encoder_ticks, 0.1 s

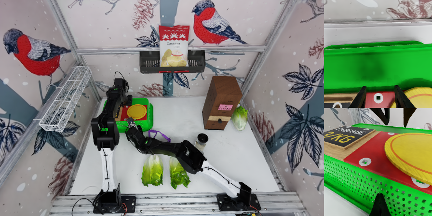R joints 61 160 130 9 32 13, 429 271 60, 85 42 -31, 44 -90 -2, 0. L joints 0 133 125 -50 1 1, 581 304 132, 53 -1 -85, -3 -100 -1, 40. Camera -130 67 884, 66 0 -75, -2 -100 -1
2737,3865,3526,2151,2416,2191,0,2051,3556,3474,1476,2063,2063,40

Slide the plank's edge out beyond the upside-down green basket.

2731,3884,3544,2137,2416,2188,0,2051,3556,3474,1476,2063,2063,40
